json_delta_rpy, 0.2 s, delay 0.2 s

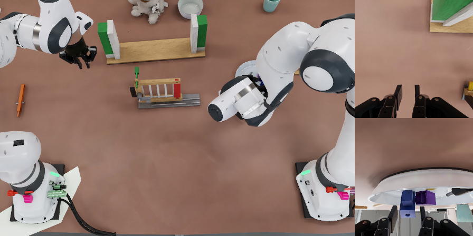R 400 -353 45, 61 -64 -48, 72 69 0, 40. L 406 358 179, 0 0 -100, 12 -99 0, 24. Camera -298 -1 1232, 41 1 -91, -1 -100 -1

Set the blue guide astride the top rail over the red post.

{"right": {"position": {"x": 0.2, "y": -0.1, "z": 0.4}, "grip": 0.00}, "left": {"grip": 0.28}}
